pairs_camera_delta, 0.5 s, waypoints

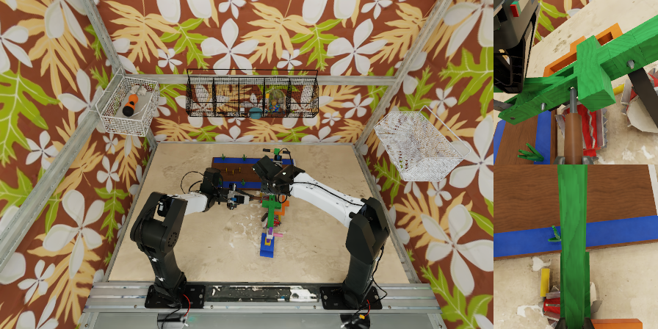R 109 85 869, 5 10 99, 99 11 -7, 9. L 16 135 869, 95 12 27, -11 99 -6, 12. Camera 874, 1 -63 -78

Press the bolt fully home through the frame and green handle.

R: position x=-1 y=+4 z=+3 rotation rx=-0.7 ry=+0.0 rz=-0.1 grip=-9 | L: position x=+4 y=+0 z=+0 rotation rx=-0.8 ry=-0.2 rz=-0.1 grip=-12
